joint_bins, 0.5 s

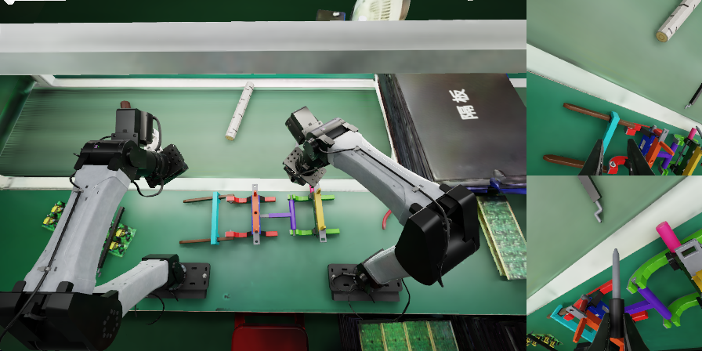R joints 31 96 74 -61 -11 70, 264 -74 122, 1 22 -97, -62 -76 -18, 14. L joints 0 72 63 -62 11 -31, 268 239 179, 32 -19 -93, 44 -84 32, 23. Camera 3 5 773, 38 2 -92, 1 -100 -2

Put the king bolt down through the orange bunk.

141 133 143 118 97 166 0 128 128 128 128 128 128 65
